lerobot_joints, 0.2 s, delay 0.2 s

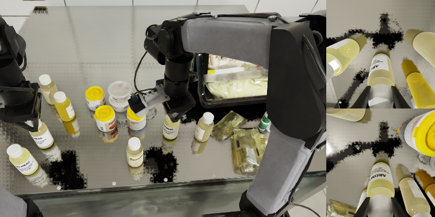R joints 28 102 78 -68 1 -77, 277 -79 97, -3 -2 -100, 97 26 -3, 29. L joints 8 94 68 -66 1 -87, 273 274 93, -4 0 -100, 99 9 -4, 29. Camera -98 16 580, 63 -12 -77, -11 -99 6
{"right_j1.pos": 28.1, "right_j2.pos": 101.6, "right_j3.pos": 78.1, "right_j4.pos": -67.7, "right_j5.pos": 0.8, "right_j6.pos": -77.0, "right_grip.pos": 31, "left_j1.pos": 8.2, "left_j2.pos": 93.9, "left_j3.pos": 68.0, "left_j4.pos": -65.9, "left_j5.pos": 0.6, "left_j6.pos": -87.0, "left_grip.pos": 31}

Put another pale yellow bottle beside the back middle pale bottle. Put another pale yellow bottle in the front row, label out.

{"right_j1.pos": 38.4, "right_j2.pos": 95.4, "right_j3.pos": 77.3, "right_j4.pos": -71.9, "right_j5.pos": 0.8, "right_j6.pos": -87.5, "right_grip.pos": 19, "left_j1.pos": 0.8, "left_j2.pos": 81.9, "left_j3.pos": 63.2, "left_j4.pos": -71.0, "left_j5.pos": 0.7, "left_j6.pos": -102.6, "left_grip.pos": 19}
